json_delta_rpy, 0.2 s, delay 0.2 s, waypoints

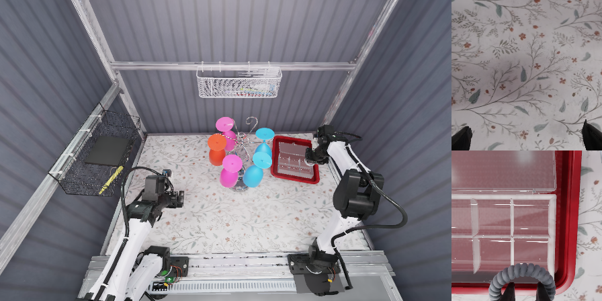R 431 -388 120, 33 -8 -94, -23 -97 0, 18. L 245 282 146, 62 -6 -78, -10 -100 0, 91. Camera -126 54 878, 64 -1 -77, -2 -100 0

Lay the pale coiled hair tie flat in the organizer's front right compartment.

{"right": {"position": {"x": -2.1, "y": -4.0, "z": -34.0}, "rotation": {"roll": 0.6, "pitch": 3.3, "yaw": 0.0}, "grip": 0.31}, "left": {"position": {"x": 0.3, "y": 0.0, "z": 0.2}, "rotation": {"roll": 0.0, "pitch": -0.8, "yaw": 0.3}}}
